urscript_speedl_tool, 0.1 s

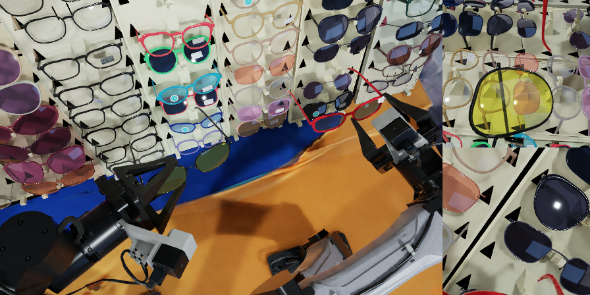R 252 468 239, -43 15 89, 71 -55 43, 58. L -68 428 117, 73 17 66, 13 92 -37, 45. Camera 801, 0 94 35, 100 0 0

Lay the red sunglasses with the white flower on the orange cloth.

speedl(in_tool([0.071, -0.114, 0.033, 0.26, 0.13, -0.20]), a=5) # right
rq_move(111) # right
speedl(in_tool([0.000, 0.000, 0.000, 0.00, 0.00, 0.00]), a=5) # left
rq_move(148) # left
